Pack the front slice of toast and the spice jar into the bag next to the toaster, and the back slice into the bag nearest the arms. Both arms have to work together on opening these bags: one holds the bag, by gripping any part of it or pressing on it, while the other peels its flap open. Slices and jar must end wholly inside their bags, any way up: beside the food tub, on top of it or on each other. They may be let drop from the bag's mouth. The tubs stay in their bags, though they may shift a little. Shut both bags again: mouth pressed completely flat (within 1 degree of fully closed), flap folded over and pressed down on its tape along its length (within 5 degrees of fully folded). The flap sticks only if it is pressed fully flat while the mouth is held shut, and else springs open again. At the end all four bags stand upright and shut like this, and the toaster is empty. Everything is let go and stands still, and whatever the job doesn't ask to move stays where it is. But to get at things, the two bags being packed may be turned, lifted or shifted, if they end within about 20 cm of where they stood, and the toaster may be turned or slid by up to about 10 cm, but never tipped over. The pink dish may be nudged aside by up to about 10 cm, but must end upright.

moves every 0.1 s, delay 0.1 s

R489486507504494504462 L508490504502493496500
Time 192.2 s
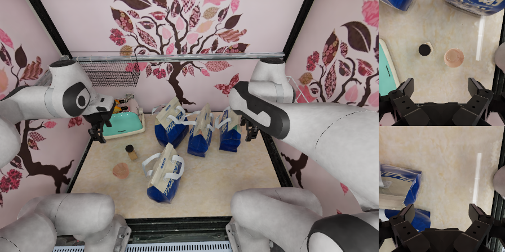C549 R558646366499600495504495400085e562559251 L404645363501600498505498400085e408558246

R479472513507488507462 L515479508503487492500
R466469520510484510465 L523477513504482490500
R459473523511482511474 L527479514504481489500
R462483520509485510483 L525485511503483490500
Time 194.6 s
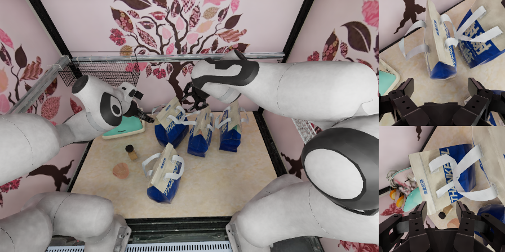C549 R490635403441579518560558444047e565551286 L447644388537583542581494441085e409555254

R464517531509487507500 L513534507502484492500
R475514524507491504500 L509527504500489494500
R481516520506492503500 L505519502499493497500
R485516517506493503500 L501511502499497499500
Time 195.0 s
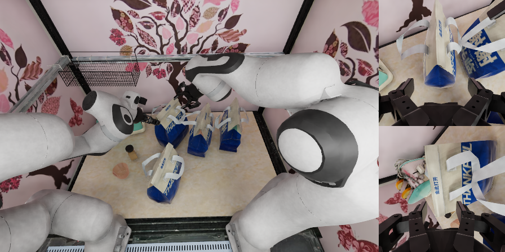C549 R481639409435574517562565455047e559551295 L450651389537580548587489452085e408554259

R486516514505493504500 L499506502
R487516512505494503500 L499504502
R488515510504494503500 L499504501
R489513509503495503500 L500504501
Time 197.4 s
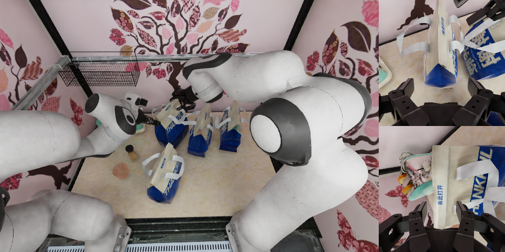C549 R475646414428568515561572467047e552553304 L450652390536580548588489453085e409553261

hold
hold
hold
hold
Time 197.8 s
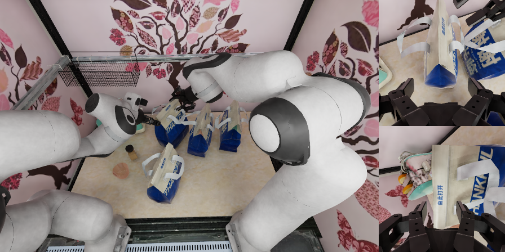C549 R475646414428568515561572467047e551553304 L450652390536580548588489453085e409553262

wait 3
R495504502 L504509505500500500485
R489509504500502500500 L507518512500499500485
R485513505 L510525517500499500488
R484515506 L511527520
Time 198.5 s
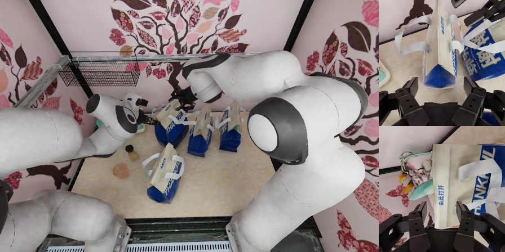C549 R474647414427567514560572467047e550554305 L451654391537579548587487453071e409552265

R487514507501502498500 L509524518
R489512507501503498500 L506520517
R491510507502503498500 L504516515
R492508507502502498500 L504512513
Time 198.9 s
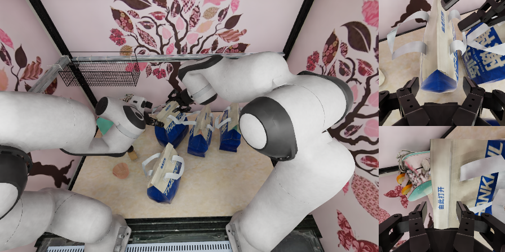C549 R469651415427567514560572466047e547555308 L454662395538580547587486453070e411551277

R494507506502502498500 L503509511
R495506506 L502508509502498502500
R495507505 L502507508502498502500
R494507505 L501508508
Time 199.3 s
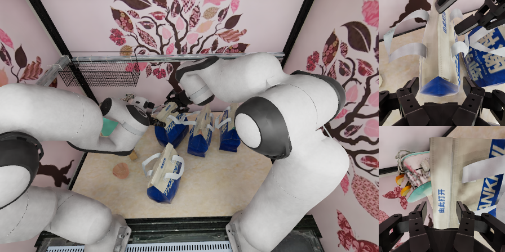C549 R467653415428567514560572466047e545556309 L455664397537580548588486454070e412551282

R494508505 L502508508
R495506505 L500507507
R497504504 L499505506
R499503504 L498502504
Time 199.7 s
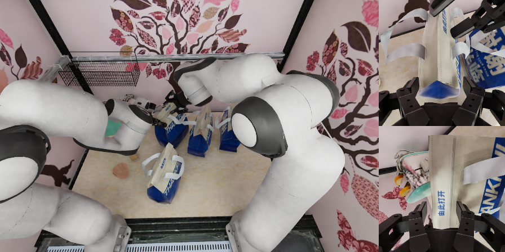C549 R466654416428568514560572466047e544556310 L456666399538579548588486454070e413551285

R500501503 L498501503
R500501503 L497500502
R500501503 L497500502
R500501503 L497500502
R500501503 L497500502
R500501503 L497500501
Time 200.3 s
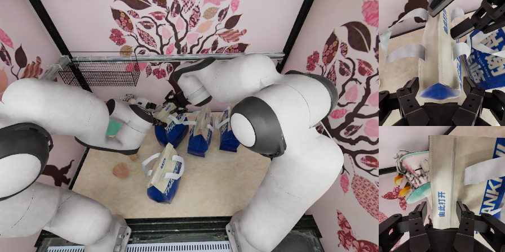C549 R466654416428568515560572466047e544556311 L456666399537579548588486454070e413551286

R500501502 L497500501
L497500501
L497500501
R502501500 L497500501
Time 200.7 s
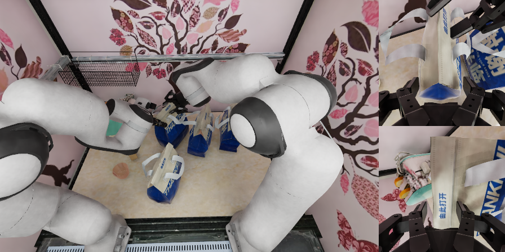C549 R465655417429568517561572466047e543556310 L456666399537579548588486454070e413551286

R502501500 L497500501
L498500501
hold
hold
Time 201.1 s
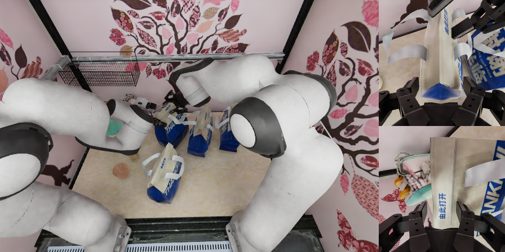C549 R465655417429568517561572466047e543556310 L456666399536580549588488454070e413551286

hold
hold
R501500499499500500469 L500500500500500500460
R500500499499500500469 L500500500500500500460
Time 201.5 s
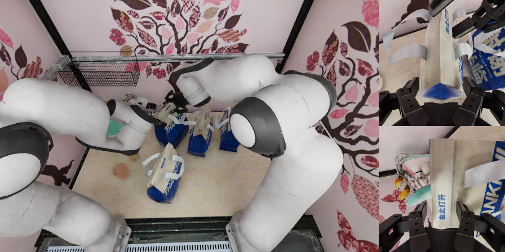C549 R466655417429568517561572466044e543557311 L456666399536580549588489454066e413551287

R500500498499500500472 L500500499500500500460
R500499498499500500481 L500500499500500500460
R500501498499500500489 L501499498499500500460
R499500498499500500489 L501498498500500500460
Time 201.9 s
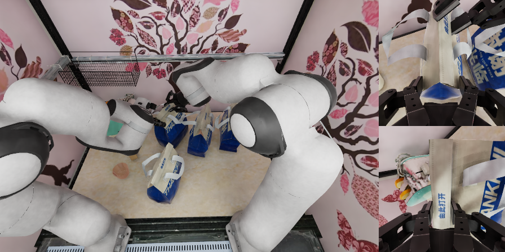C549 R466654417429568517561572466027e543556311 L455666399535580549588489455056e413551287

R500499498495500493489 L501498498
R500498498490500486490 L500498498
R500497498487500479490 L500498498
R500497498485500476490 L500498498
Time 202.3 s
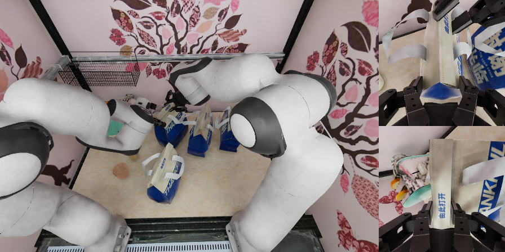C549 R466654417436576513568563462027e543557311 L456666399535580549588489454056e413551287

R499497498484500475490 L499498499
R499497498483500475490 L499498499
R499497498483501474490 L499498499
R499497498483501473490 L499498499
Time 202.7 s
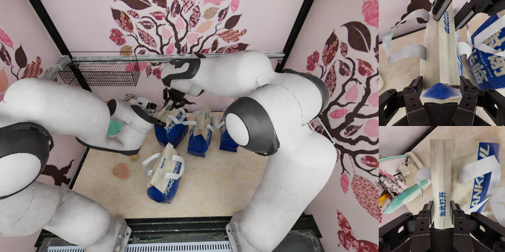C549 R466653417456590501580540456025e540559314 L456666399535580549588489454056e413551287

R499497498483502472490 L499498499
R498497498483502472490 L499498499
R498498498487502479490 L499498499
R498499498491502485490 L499498499
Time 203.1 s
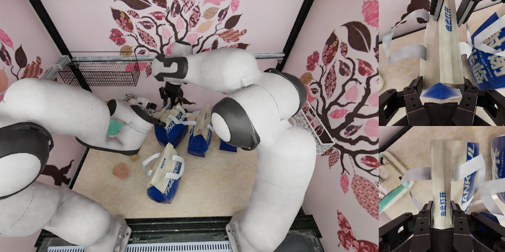C549 R466652417474596490587518454026e535562319 L455666399535580549588489454056e413551287

R500500498495503490490
R501500497497503493490 L501499498
R502500496498503494490 L502499498
R502500496498503494490 L502499498
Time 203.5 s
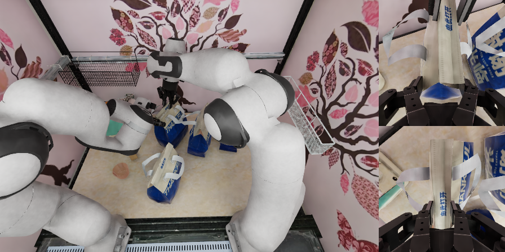C549 R465652417480597486588511453026e531565322 L455666400535580549589489455056e413551287

R502500496498503494490 L502499498
R502500496498503494490 L502499498
R502500496498503494490 L502499498
R502500496498503494490 L502499498
R502501497499503495490 L502499499
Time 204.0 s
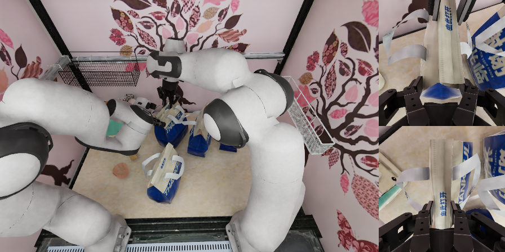C549 R465652417481597485588509453026e531565322 L455666399535580549589489455056e413551286

R502501497499503496490 L502499499
R502501498499503496490 L502499500
R502501498499503496490 L502499500
R502501498499503496490 L502499500
R502501498499503496490 L502499500
R502501498499503496490 L502499500
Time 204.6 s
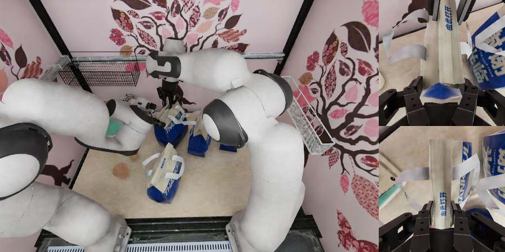C549 R465652417482597484588508453026e531565322 L455666399535580549588489455056e413551286

R502501498500503497490
R501501499500502498490
hold
hold
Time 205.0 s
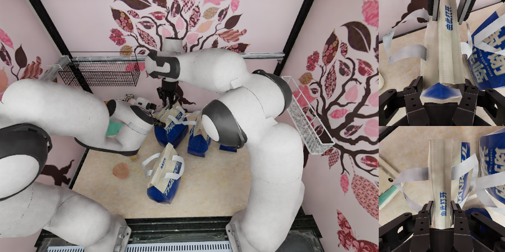C549 R466652416484598484588507452027e530566322 L455666399535580549588489454056e413551286

hold
R500501500500501499531
R500501500500501499531
R500501500500501500531
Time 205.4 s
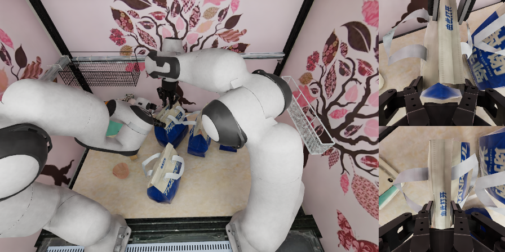C549 R466652416485598484587506450035e530566322 L455666399535580549588489454056e413551286

R501500501501499500523
R503497503501498501515 L498501501
R504495504501498501506 L497501500
R505494505502498501500 L497502500
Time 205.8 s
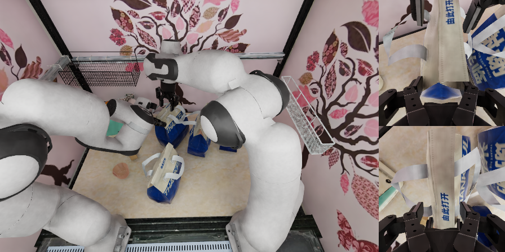C549 R465653415485598484586504449058e529566322 L456666399535579549588489454056e413551286

R505494505502497501500 L498501500
R505494504502497501500 L498501500
R505494504502497501500 L498501500
R505494504502497501500 L498501500
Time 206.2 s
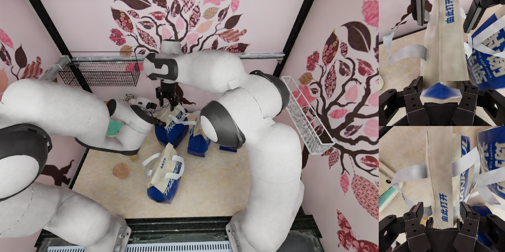C549 R465653415485598484586504448058e529566322 L456666399535579549588489454056e413551286

R505494504502497501500 L498501500
R505494504502497501500 L499501500
R505472506502500500500 L499501499
R504450507503504499500
R515442508503507498500
R527442508502510497500
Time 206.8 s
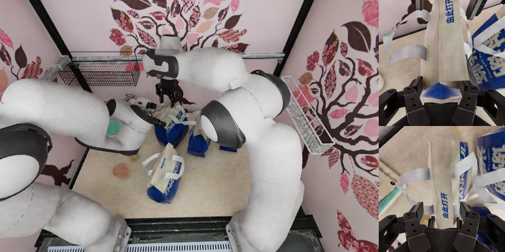C549 R465644419486598487584505447058e531565321 L456666399535579550588489455056e413551286

R540459508501510497500
R547475508501509498500
R550488508500508498500
R538496503499506498500
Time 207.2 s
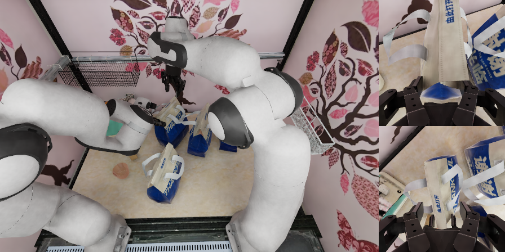C549 R477633424488599492579504439058e535563320 L456666399535579550588489455056e413551286

R538498500499506499500
R539498499500506499500
R545496500500507499500
R538496498500505499500
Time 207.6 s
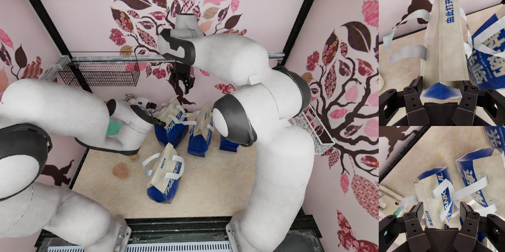C549 R488632427491599493575502434058e538562320 L455666399535579549588489455056e413551286

R539495499500506500500
R540495499500506499500
R544495500501506499500
R536497498500505500500
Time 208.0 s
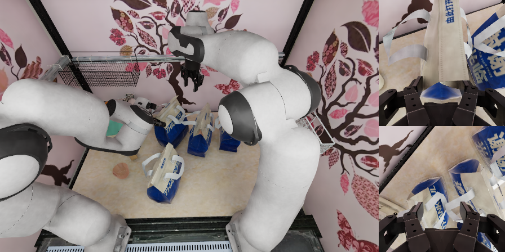C549 R499631430493600494572501430058e540561319 L455666399535580549588489455056e413551286

R538497499500505500500
R540496500501506500500
R543496501501506499500
R536497499501505500500
